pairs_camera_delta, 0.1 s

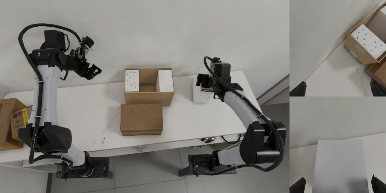R 330 -95 910, 4 -30 95, 100 7 -2, 90. L -235 -137 758, 42 -9 90, 77 57 -30, 91. Camera 920, 2 -46 -89

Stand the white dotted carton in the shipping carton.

R: position x=+4 y=+3 z=+9 rotation rx=-1.2 ry=+0.6 rz=-0.3 grip=+1 | L: rotation rx=+0.0 ry=+0.0 rz=+0.0 grip=+1
